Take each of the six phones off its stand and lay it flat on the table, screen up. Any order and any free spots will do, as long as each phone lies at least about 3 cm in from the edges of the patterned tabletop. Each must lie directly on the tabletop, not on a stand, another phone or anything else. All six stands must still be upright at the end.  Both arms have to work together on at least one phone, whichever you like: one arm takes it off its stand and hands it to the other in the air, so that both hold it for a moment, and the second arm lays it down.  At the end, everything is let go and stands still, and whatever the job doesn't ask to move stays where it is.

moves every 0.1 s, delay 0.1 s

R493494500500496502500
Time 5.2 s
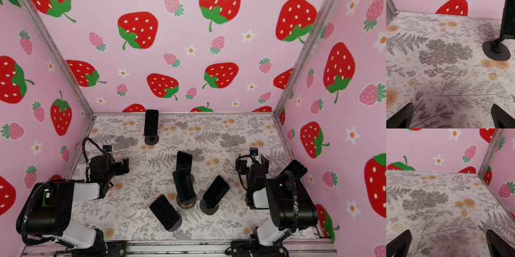C551 R564702373516524596598488487096 L404711377500553585600495503096

R487488500500492505500
R474472499501486509500
R464460498502480514500
R452452494499477516500
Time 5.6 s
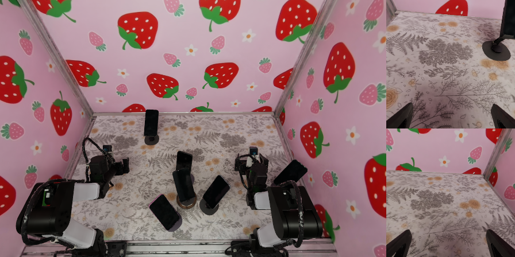C551 R560697372508524597600492494096 L404711377500553585600495503096

R444453489495474517500
R438462480489476514500
R436473473484479511500
R435484465479484506500
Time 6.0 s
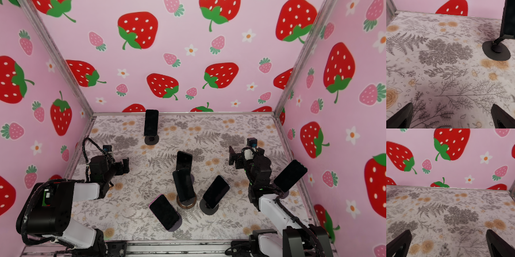C551 R545677370482519596598505517096 L404711377500553585600495503096

R438489461477489502500
R441494456475493497500
R448499454474498493500
R453507452472500489500
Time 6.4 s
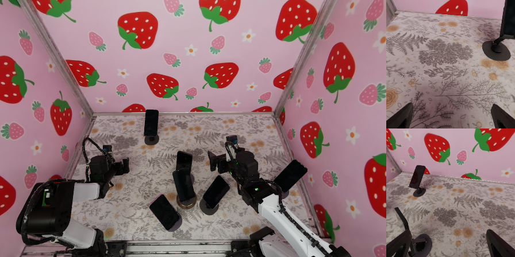C551 R519669358461534585592513537096 L404711377500553585600495503096

R456514452471501487500
R462524454470501484500
R465528454471501483500
R474528460475501485500
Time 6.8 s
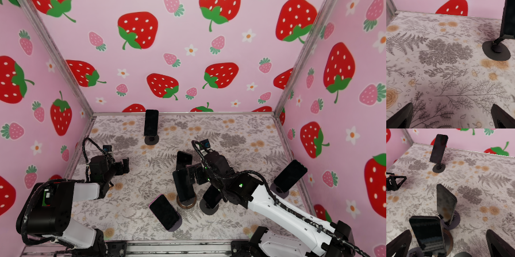C551 R498670342458560568589514543096 L404711377500553585600495503096

R478525466478500487500
R488521478484501491500
R490517486488501494500
R495509491493501497500
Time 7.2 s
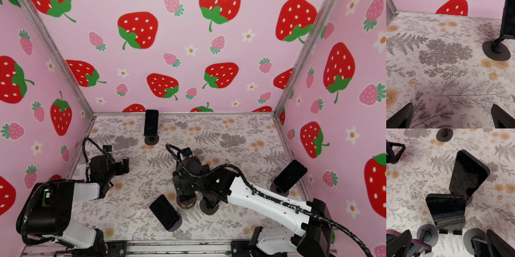C551 R490677333466578552590511542096 L404711377500553585600495503096

R497502494496501499500
R497496496
R497495497
R497495497
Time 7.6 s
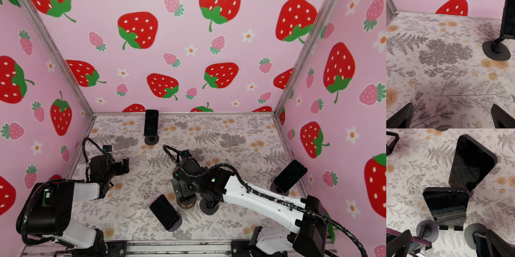C551 R490680331469581549591510541096 L404711377500553585600495503096

R497495497
R497496498
R498498499
hold
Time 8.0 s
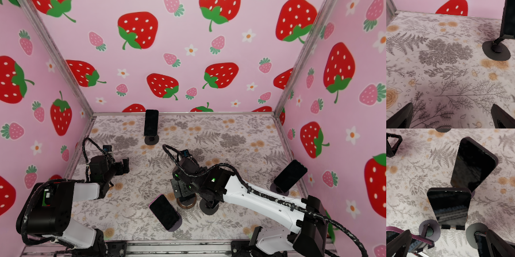C551 R489679331468581549591511541096 L404711377500553585600495503096

hold
hold
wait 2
R497507505501500498500
R493515509501500496500
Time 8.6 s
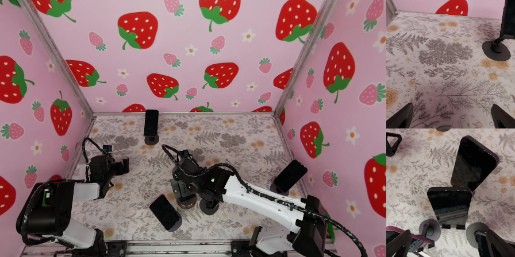C551 R489679331468581549591511541096 L404711377500553585600495503096

R490523516501501493500
R488526521501502492500
R490520522502503494500
R493514522502503495500
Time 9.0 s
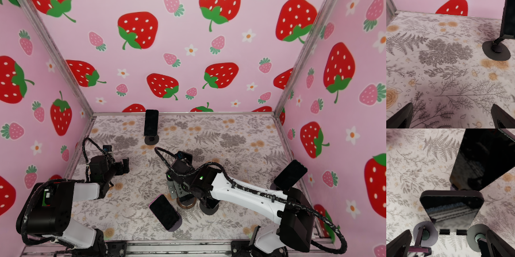C551 R486688333475586545591505540096 L404711377500553585600495503096

R497507519503503497500
R499504518503503498500
R501502514503502498500
R502500512503502499500
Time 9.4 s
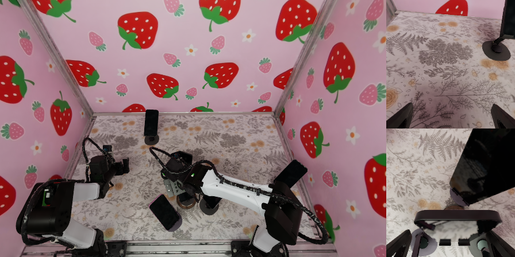C551 R483692336479587545592502539096 L404711377500553585600495503096

R503498510503501499489
R504498510503501499489
R504498509503501499494
R503498509503501499500
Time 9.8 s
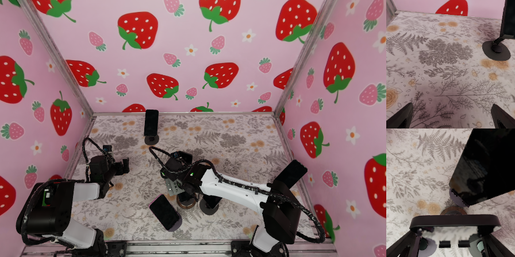C551 R483692336479587545592502539086 L404711377500553585600495503096

R502498507503501500500
R501498505
R501499503501501500460
R501500501500500500460
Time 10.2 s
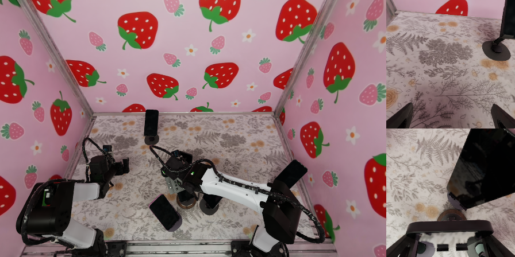C551 R484691338480586547593501538078 L404711377500553585600495503096

R501501500500500500460
R501501500500500500460
R501501499500500500460
R500496501
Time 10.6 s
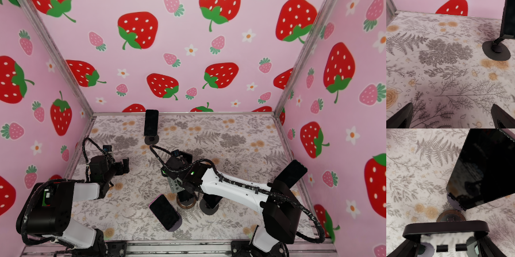C551 R484691338480586547593501538072 L404711377500553585600495503096

R499490502
R499484504
R498478504
R499478502
R501481498
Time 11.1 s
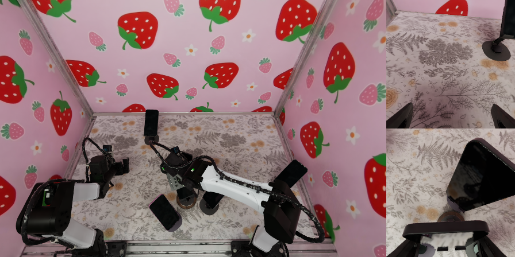C551 R483687340480585548593501537072 L404711377500553585600495503096

R502488496
R502493496
R501495497
R500496498
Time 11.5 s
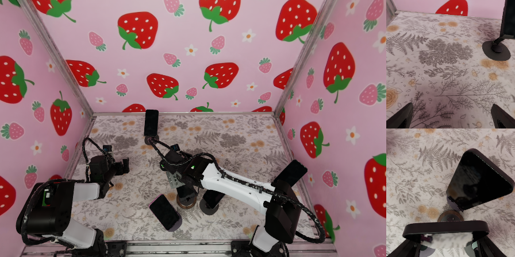C551 R484684340480586548593500538072 L404711377500553585600495503096

R499495499
R498495499
R498495499
R499497499
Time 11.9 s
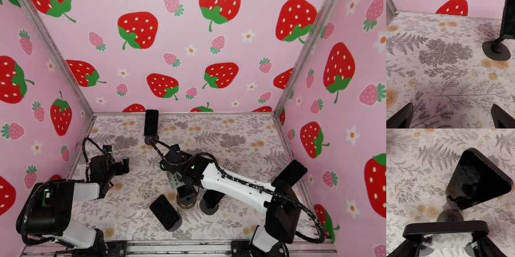C551 R484684340481586547593500538072 L404711377500553585600495503096

R500498499
hold
hold
hold
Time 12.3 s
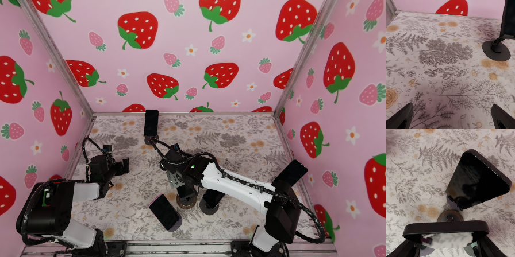C551 R484683340481586547593500538072 L404711377500553585600495503096

hold
L506493495500503501500
L512486490501506502500
L523473479502512504500
L534464470503517506500
L544460460503522508500
